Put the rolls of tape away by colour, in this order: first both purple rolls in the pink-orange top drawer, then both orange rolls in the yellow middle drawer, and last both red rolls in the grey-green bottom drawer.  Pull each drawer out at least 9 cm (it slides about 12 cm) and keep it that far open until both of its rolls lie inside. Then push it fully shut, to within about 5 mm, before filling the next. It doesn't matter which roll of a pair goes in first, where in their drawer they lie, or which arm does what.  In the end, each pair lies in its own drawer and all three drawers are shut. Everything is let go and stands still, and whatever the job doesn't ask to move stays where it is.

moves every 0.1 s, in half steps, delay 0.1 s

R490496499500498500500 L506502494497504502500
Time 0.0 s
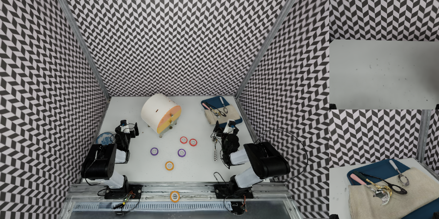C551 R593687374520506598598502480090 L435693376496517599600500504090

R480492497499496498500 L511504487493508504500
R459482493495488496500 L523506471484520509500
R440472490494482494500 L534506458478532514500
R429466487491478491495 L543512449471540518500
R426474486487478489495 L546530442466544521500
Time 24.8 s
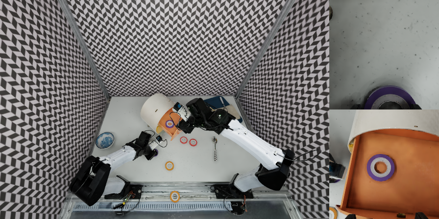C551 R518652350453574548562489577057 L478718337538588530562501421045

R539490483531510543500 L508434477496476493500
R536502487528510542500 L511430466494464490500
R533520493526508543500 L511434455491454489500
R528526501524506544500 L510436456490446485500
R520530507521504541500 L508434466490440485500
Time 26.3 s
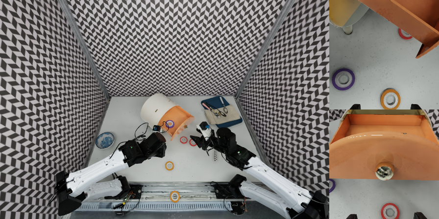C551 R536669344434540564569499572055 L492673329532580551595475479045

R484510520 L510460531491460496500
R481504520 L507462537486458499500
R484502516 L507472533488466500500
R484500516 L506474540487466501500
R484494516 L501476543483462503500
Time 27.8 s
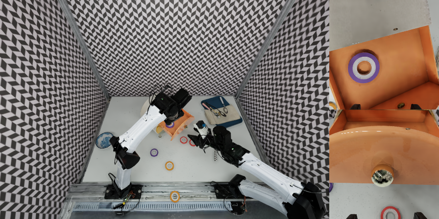C551 R533672347434542563569499572055 L507653361507589544582469549045

R491486509503502505500 L493548508487480505500
R491486509503502505500 L496544509490484506500
R491486509503502505500 L498550513490488506500
R491488509503502505500 L499552514492494507500
R491488509503502505500 L499552514492496507500
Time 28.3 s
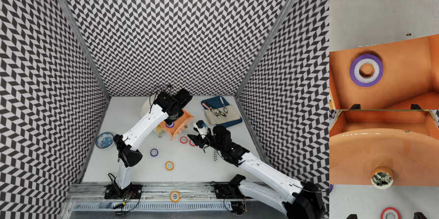C551 R533672347434541563569499572055 L507657361504591542578471555045

R493488508503502505500 L501548513494496506500
R493490508503502505500 L502538512
R493490508503502505500 L502538512
R493490508503502505500 L501536513
R492492507 L499528510
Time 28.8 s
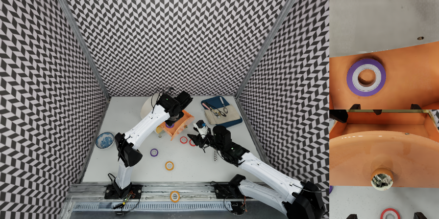C551 R533672348434541563569499572055 L507662363503591541578473556045

R492492507 L498524508
R494492506 L496522505
R494494506 L495520503
R494494506 L494520501496498505500
R494494506 L494520501496498505500
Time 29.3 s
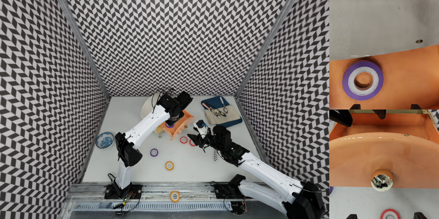C551 R533672348434540563569499572055 L508663363503591541578472556045

R494494506 L494520501496498505500
R494494506 L494520501496498505500
R494494506 L494520501496498505500
R495498503 L494520501496498505500
R497498504 L494516501
L497512502
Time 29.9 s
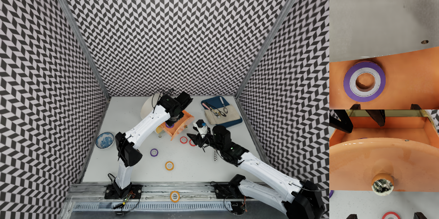C551 R532671348433539564569500572055 L507664363502592540578473557045

L499508503
L501508502
L501506502
L501506502
L501506502
L501506502
L501506502
L500506500
L500506500
L501506502
L500506500
L500506500
L501506502
L501506502
L496498497499504503500
L492488493499508503500
L479466482500516504500
L465446474501526506500
